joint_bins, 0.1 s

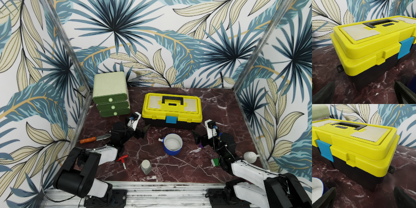R joints 14 65 10 40 -11 -3, 315 -196 138, 87 41 -27, 43 -90 -1, 89. L joints -17 85 24 46 20 6, 359 135 143, 76 -60 -26, -62 -79 0, 89. Camera -102 68 904, 61 -2 -79, -1 -100 1

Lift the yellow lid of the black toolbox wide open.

127 140 134 134 127 128 255 127 135 134 129 127 128 255
